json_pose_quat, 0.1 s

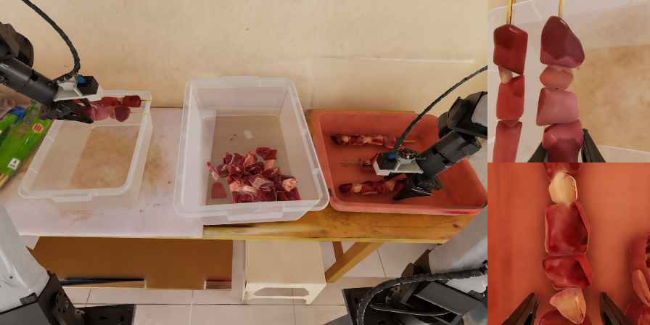R 265 -399 20, 1 35 -94, 100 -6 -1, 60. L 449 356 126, 20 -45 -87, -97 2 -24, 26. Camera -59 11 570, 61 -5 -79, -7 -100 2
{"right": {"position": [0.265, -0.399, 0.020], "rotation": [0.126, -0.718, -0.673, -0.124], "gripper": 0.060}, "left": {"position": [0.449, 0.356, 0.126], "rotation": [0.079, 0.658, -0.709, 0.241], "gripper": 0.026}}

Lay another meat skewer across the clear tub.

{"right": {"position": [0.265, -0.395, 0.016], "rotation": [0.124, -0.706, -0.686, -0.124]}, "left": {"position": [0.448, 0.355, 0.120], "rotation": [0.078, 0.656, -0.712, 0.236], "gripper": 0.000}}
